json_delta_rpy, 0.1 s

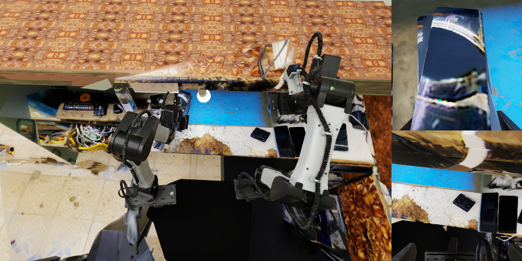R 199 -272 314, 48 1 -88, 1 -100 0, 94. L 373 98 24, 75 -22 -62, -28 -96 0, 74. Camera -169 43 875, 47 -2 -88, -7 -100 -1

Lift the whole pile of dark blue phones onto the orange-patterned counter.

{"left": {"position": {"x": -9.4, "y": -0.2, "z": 1.6}, "rotation": {"roll": 0.1, "pitch": 0.0, "yaw": -0.5}, "grip": 0.36}}
